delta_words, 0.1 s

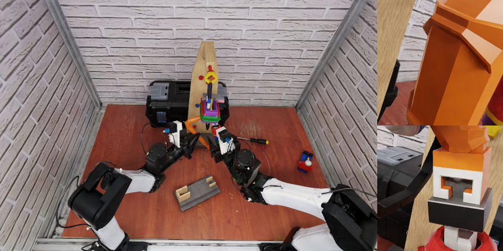R 113 642 471, -39 3 92, 90 -19 38, 59. L 35 662 488, 73 -11 68, 59 -39 -70, 16. Camera 887, 1 78 63, 100 -1 0

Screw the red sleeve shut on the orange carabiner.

R right 6 up 8 away 10 tipaway 4 cw 16 tipleft 2 open 1 L tipaway 0 close 9
